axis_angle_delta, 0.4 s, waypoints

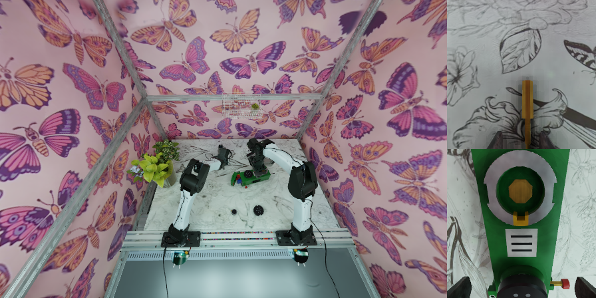R 358 -127 111, 1 1 -100, -97 -25 -1, 91. L 520 97 19, 69 3 -72, 3 -100 -1, 31. Camera -114 77 889, 65 0 -76, -1 -100 0

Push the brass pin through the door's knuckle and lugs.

right position: 0.0 0.0 0.0; rotation: 0.39 0.29 -0.87 0.1; gripper: 9.2
left position: 0.7 -0.5 -0.3; rotation: -0.52 -0.55 -0.65 1.4; gripper: 3.1
